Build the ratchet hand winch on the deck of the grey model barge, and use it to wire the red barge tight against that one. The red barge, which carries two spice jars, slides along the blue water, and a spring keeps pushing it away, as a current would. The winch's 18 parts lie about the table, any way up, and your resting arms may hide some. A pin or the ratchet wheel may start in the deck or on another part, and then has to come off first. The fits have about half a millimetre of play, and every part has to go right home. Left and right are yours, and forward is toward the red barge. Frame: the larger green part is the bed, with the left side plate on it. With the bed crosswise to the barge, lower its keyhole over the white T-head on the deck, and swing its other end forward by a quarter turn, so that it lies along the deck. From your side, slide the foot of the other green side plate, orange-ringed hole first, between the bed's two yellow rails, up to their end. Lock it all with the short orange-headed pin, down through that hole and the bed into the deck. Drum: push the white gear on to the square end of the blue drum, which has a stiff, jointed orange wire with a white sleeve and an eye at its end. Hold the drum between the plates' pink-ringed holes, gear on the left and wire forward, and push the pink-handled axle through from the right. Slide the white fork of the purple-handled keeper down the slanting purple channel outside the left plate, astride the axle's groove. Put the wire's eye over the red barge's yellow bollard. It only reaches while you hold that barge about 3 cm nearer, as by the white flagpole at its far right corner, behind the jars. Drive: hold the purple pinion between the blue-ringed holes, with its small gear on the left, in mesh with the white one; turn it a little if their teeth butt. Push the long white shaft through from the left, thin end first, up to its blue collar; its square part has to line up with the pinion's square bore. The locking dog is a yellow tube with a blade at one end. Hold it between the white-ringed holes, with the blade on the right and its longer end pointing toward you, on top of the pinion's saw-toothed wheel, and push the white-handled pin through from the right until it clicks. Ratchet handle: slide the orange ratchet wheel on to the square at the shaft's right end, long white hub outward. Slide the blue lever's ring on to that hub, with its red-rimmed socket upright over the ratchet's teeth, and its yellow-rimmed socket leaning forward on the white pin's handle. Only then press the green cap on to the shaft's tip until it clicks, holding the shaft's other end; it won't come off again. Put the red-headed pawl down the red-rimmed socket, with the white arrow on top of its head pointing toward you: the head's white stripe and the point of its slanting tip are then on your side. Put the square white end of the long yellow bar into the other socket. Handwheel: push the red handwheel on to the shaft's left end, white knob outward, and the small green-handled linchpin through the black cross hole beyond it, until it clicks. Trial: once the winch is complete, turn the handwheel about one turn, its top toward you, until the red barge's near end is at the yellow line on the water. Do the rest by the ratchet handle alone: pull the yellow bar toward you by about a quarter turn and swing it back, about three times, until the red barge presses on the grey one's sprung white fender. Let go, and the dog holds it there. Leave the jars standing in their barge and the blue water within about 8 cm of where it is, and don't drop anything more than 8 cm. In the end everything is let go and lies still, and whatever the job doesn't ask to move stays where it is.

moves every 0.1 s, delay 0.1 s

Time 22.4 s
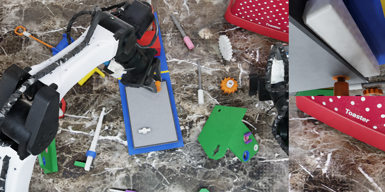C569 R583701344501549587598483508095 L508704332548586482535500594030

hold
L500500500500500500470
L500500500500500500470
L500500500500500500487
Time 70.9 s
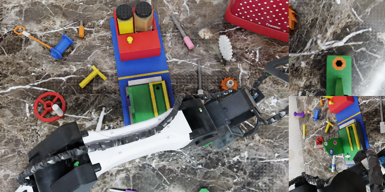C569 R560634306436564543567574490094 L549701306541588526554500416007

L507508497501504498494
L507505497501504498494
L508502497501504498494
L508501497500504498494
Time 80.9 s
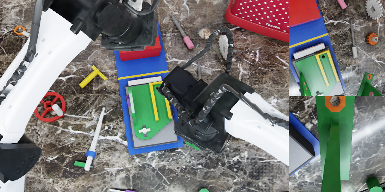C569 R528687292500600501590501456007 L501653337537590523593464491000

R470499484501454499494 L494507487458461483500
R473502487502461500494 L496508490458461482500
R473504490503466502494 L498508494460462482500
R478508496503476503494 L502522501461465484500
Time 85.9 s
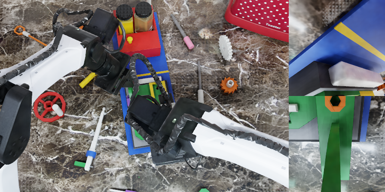C569 R516694286499600503599501517007 L493707333555583491550476583000

R500508506498500497494 L492510488494500505500
R500508507498500497494 L492510488494500505500
R502508506498500497494 L492510488494500505500
R502508505498500497494 L492510488494500505500
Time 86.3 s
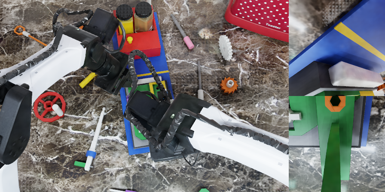C569 R515694288498600503599501517007 L493707333555583491550476583000

R502508503498500497494 L492510488494500505500
R502508501498500497494 L492510488494500505500
R502508500498500497494 L492510488494500505500
R503508500498500497494 L492510488494500505500
R503508500498500497494 L492510488494500505500
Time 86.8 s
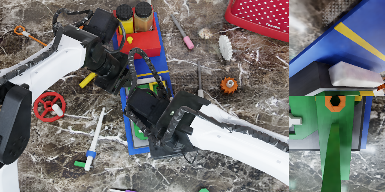C569 R515694289498600503599501517007 L493707333555583491550476583000

R503507500498500497494 L492510488494500505500
R503507499498500498494 L492510488494500505500
R503507499498500498494 L492510488494500505500
R503507498 L492510488494500505500
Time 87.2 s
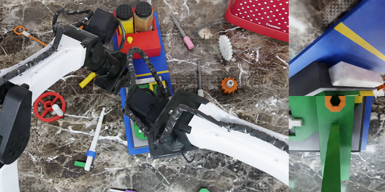C569 R515694289499600503599501517007 L493707333555583491550476583000

R503507498 L492510488494500505500
R503507498 L492510488494500505500
R503507498 L492510488494500505500
R501503497 L492510488494500505500
R499499496500500500494 L492510488494500505500
R500499490 L492510488494500505500
R500499485 L492510488494500505500
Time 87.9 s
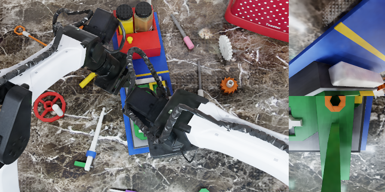C569 R515694289499600503599500517007 L493707333555583491550476583000

R502499481 L492510488494500505500
R503499477 L492510488494500505500
R504498479 L492510488494500505500
R504497482497500501494 L492510488494500505500
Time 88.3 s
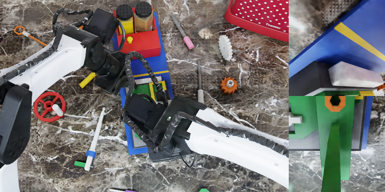C569 R514694288500600506598499517007 L493707333555583491550476583000

R503497486497500501494 L492510488494500505500
R503496486497500501494 L492510488494500505500
R503496486497500501494 L492510488494500505500
R503496486497500501494 L492510488494500505500
R503496489497500501494 L492510488494500505500
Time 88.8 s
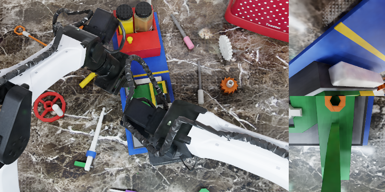C569 R515695285500600504598499518007 L493707333555583491550476583000

R501495496 L492510488494500505500
R498494501501501503494 L492510488494500505500
R498496503 L492510488494500505500
R498498503 L492510488494500505500
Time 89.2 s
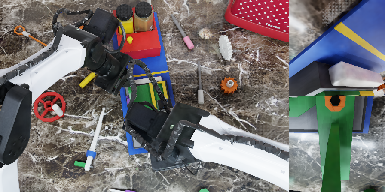C569 R516694283500600501598500518007 L493707333555583491550476583000

R498500503 L492510488494500505500
R499500503 L492510488494500505500
R499500503 L492510488494500505500
R499500503 L492510488494500505500
R498500502 L492510488494500505500
L492510488494500505500
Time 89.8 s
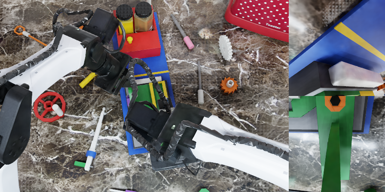C569 R515694283499600502598501517007 L493707333555583491550476583000

L492510488494500505500
L492510488494500505500
L492510488494500505500
R501503503500500499494 L492510488494500505500
R503505505500501498494 L492510488494500505500
R503507505499501498494 L492510488494500505500
R504509506499501497494 L492510488494500505500
R504509504498500496494 L492510488494500505500
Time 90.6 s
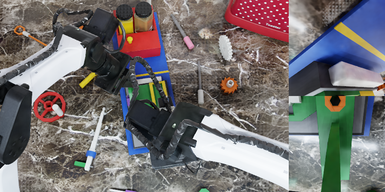C569 R515694284498600502599502516007 L493707333555583491550476583000

R503509502498500496494 L492510488494500505500
R502507501499499497494 L492510488494500505500
R502505501 L492510488494500505500
R502504501 L492510488494500505500
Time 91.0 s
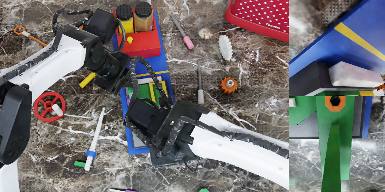C569 R516695284499600502599500516007 L493707333555583491550476583000

R502504501 L492510488494500505500
R502504501 L492510488494500505500
R502503501 L492510488494500505500
R501502501 L492510488494500505500
R501502500 L492510488494500505500
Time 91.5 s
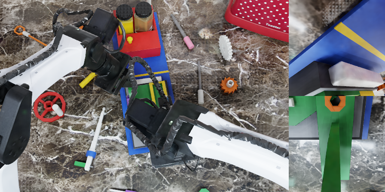C569 R516695285500600501599500516007 L493707333555583491550476583000

L492510488494500505500
L492510488494500505500
L492510488494500505500
L492510488494500505500
L492510488494500505500
L492510488494500505500
R501501502 L492510488494500505500
R500501504 L492510488494500505500
R500501505 L492510488494500505500
R500501505 L492510488494500505500
R500501505 L492510488494500505500
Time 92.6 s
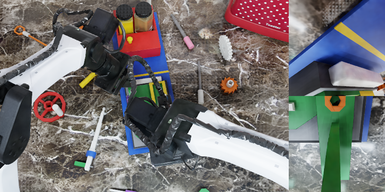C569 R515696285500600502599499516007 L493707333555583491550476583000

R501501505 L492510488494500505500
R501501505 L492510488494500505500
R501501505 L492510488494500505500
R500501506 L492510488494500505500
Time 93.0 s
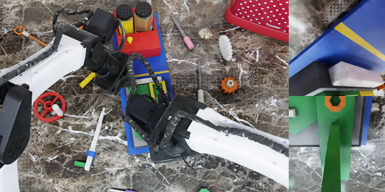C569 R515696287500600502599499517007 L493707333555583491550476583000

R500501507 L492510488494500505500
R500501505 L492510488494500505500
R500501503 L492510488494500505500
R501501502 L492510488494500505500
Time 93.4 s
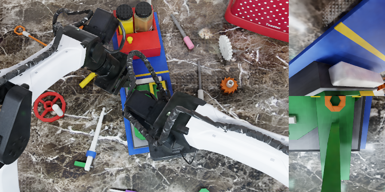C569 R515696288501600502599499516007 L493707333555583491550476583000

R500501502 L492510488494500505500
R500501502 L492510488494500505500
R500501502 L492510488494500505500
R500501502 L492510488494500505500
R500501501 L492510488494500505500
L492510488494500505500
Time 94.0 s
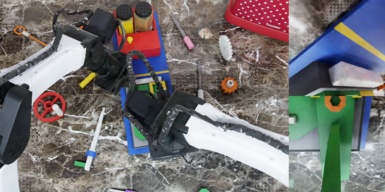C569 R515695288501600501599499517007 L493707333555583491550476583000

L492510488494500505500
L492510488494500505500
L492510488494500505500
L492510488494500505500
R499501506503500502509 L492510488494500505500
R497501510505500505500 L492510488494500505500
R497500516506500504500 L492510488494500505500
R496500523508500504500 L492510488494500505500
R494498531510500504500 L492510488494500505500
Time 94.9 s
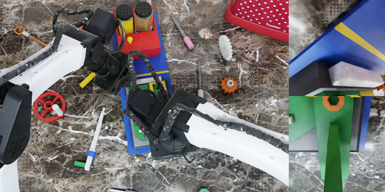C569 R516696289501600500598499517007 L493707333555583491550476583000

R492497538512501504500 L492510488494500505500
R490497545514502504500 L492510488494500505500
R488497552516502504500 L493510488494500505500
R487497555517503505500 L493510488494500505500
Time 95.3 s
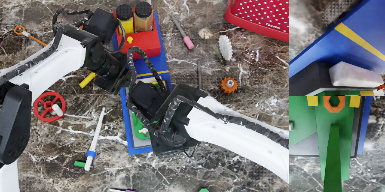C569 R516696293499600500598501519007 L493707333555583491550476583000

R491496544514502503500 L493510488494500505500
R494496535511500501500 L493510488494500505500
R494495532510500501500 L493510488494500505500
R495495529509500501500 L493510488494500505500
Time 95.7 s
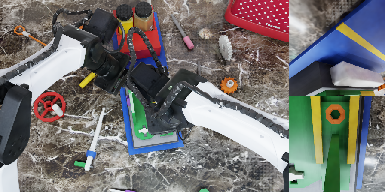C569 R513697305497599510599502517007 L493707333555583491550477583000

R495494526508500501500 L493510488494500505500
R496494521507501501500 L493510488494500505500
R496493517506501501500 L493510488494500505500
R497493512505501501500 L493510489494500505500
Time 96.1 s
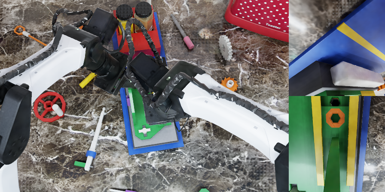C569 R512697311496599514599501517007 L493707333555583491550477584000

R498493509505501501500 L494510489494500505500
R498493507504501501500 L494510489494500505500
R498493507504501501500 L493510489494500505500
R498493507504501501500 L493510489494500505500
R498493507504501501500 L494510489494500505500
R498493506504501501500 L493510489494500505500
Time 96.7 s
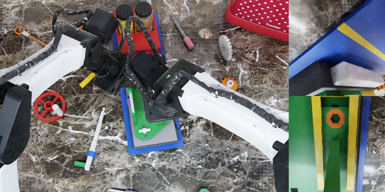C569 R512697312496599515599501517007 L493707332555583491550477584000

R499493505504501501500 L494510489494500505500
R499494504503500501500 L494510489494500505500
R499494503 L493510489494500505500
R499494503 L494510489494500505500
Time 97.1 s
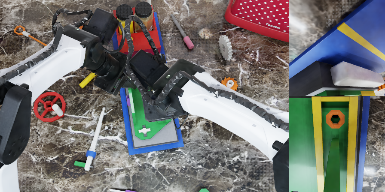C569 R512697313496599517599501517007 L493707332555583491550477584000

R499494502 L494510489494500505500
R499494502 L494510489494500505500
R499495502 L494510489494500505500
R499495502 L494510489494500505500
R499495502 L494510489494500505500
R499495501 L493510489494500505500
R499495501 L494510489494500505500
R500496501 L494510489494500505500
R500496501 L494510489494500505500
R500496501 L494510489494500505500
R500496501 L494510489494500505500
R500496501 L494510489494500505500
R500496501 L494510489494500505500
R500496501 L494510489494500505500
R499496501 L494510489494500505500
R500497501 L494510489494500505500
R500497501 L494510489494500505500
R500497501 L494510489494500505500
R499497501 L494510489494500504500
R500497501 L494510489494500505500
R500497501 L494510489494500505500
R498498506504501501500 L494510489494500505500
R496499511508501502500 L494510489494500505500
R496499512508501502500 L494510489494500505500
R497499512508501502500 L494510489494500505500
R498506508504501500500 L494510490495500504500
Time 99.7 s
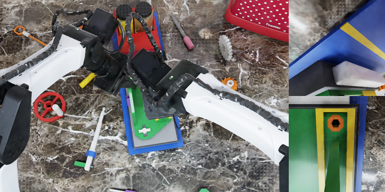C569 R511694315495597523599502517007 L493707332554584490550478584000

R497511504 L495510491496500504500
R497512504 L495510491496500504500
R497512504 L495510491496500504500
R498512504 L495510491496500504500
R498511504 L495510491496500504500
R498511504 L495510491496500504500
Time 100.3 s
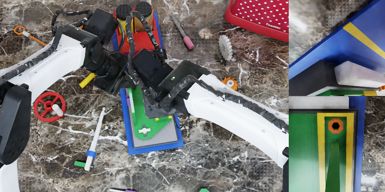C569 R511693316494597525599502517007 L493707332554584490550478584000

R498511504 L495510491496500504500
R498511504 L495510491496500504500
R498510504 L495510492496500504500
R498510503 L495510491496500504500
R498510503 L495510491496500504500
R498510503 L495510492496500504500
R498510503 L495510492496500504500
R498510503 L495510491496500504500
R498510503 L495510492496500504500
R499505501500500500528 L496506494497500502524
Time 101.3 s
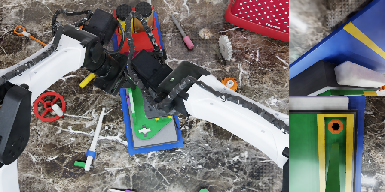C569 R511693316495597525599501517007 L493707332554584490550478584000

R501500499500500499528 L496501498499500501524
R502503490495499499516 L492496497498500501517
R504506479490497498500 L487492496
R503508475487496498500 L478482494499502504500
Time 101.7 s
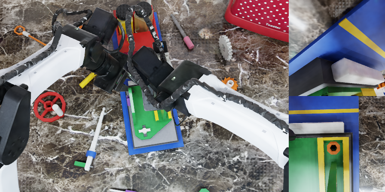C569 R511691321495593536599500514035 L493706332555583489549478584022

R503508473486496498500 L469471494501503505500
R503506471486496498500 L467461514512508510500
R503503469485496497500 L471450536524513511500
R504497467485496497500 L475449564536522517500
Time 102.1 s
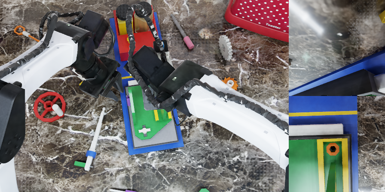C569 R511690322495593537599500513035 L481706328541589482554492584023

R505493466485496497500 L474458581542527523500
R505489464485496497500 L470472585540530530500
R505486462485495497500 L467486584536531535500
R504487463485495497500 L467487581531530537500
